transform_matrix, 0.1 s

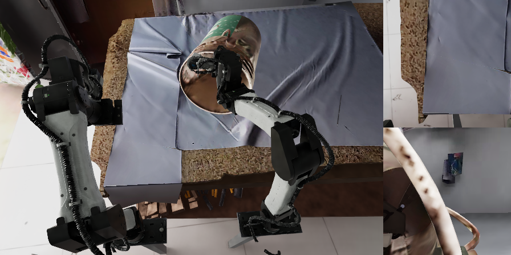R 540 -101 310, 100 -4 -5, 5 -5 100, 14. L 274 276 312, 47 -1 -88, 0 -100 1, 94. Camera -117 46 853, 53 -4 -85, -7 -100 0
right matrix: 0.038 0.049 0.998 0.540 0.998 -0.055 -0.035 -0.101 0.053 0.997 -0.051 0.310; gripper: 0.014
left matrix: 0.884 -0.003 0.467 0.274 0.001 -1.000 -0.008 0.276 0.467 0.008 -0.884 0.312; gripper: 0.094

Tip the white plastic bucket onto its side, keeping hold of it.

right matrix: -0.024 0.029 0.999 0.573 0.989 -0.147 0.028 -0.100 0.148 0.989 -0.025 0.305; gripper: 0.000
left matrix: 0.884 -0.003 0.467 0.274 0.001 -1.000 -0.009 0.276 0.467 0.008 -0.884 0.312
